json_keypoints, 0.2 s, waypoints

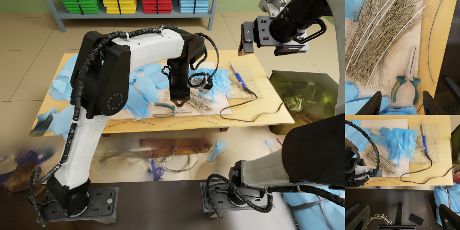R 275 -269 321, 46 1 -89, 0 -100 -1, 94. L 335 -81 80, 5 -4 -100, -100 1 -5, 57. Camera -108 -19 586, 59 -5 -81, -6 -100 2
{"right": {"points": [219.2, -270.4, 427.3, 274.8, -212.1, 321.7, 275.2, -326.1, 320.4]}, "left": {"points": [329.2, -76.0, 200.0, 296.4, -80.8, 78.4, 373.2, -81.5, 82.0]}}

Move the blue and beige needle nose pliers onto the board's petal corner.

{"left": {"points": [326.1, -77.6, 186.2, 289.3, -76.1, 65.8, 365.4, -80.5, 66.7]}}
